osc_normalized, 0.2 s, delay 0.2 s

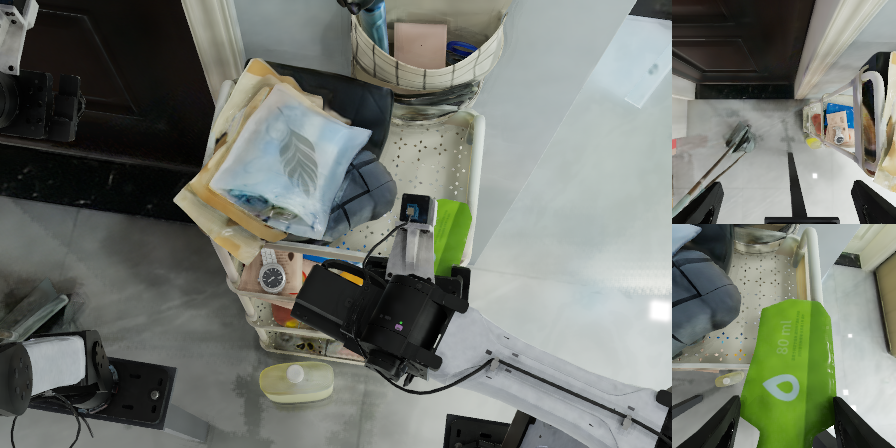R 174 -115 429, 63 -17 -76, -2 -98 20, 68. L 268 336 530, 46 1 -89, 1 -100 -1, 94. Camera -78 -53 1299, 32 5 -95, 16 -99 0

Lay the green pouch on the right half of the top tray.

[0.100, -0.016, -0.100, -0.014, 0.001, 0.003, -0.28, 0.000, 0.000, 0.000, 0.000, 0.000, 0.000, -1.00]
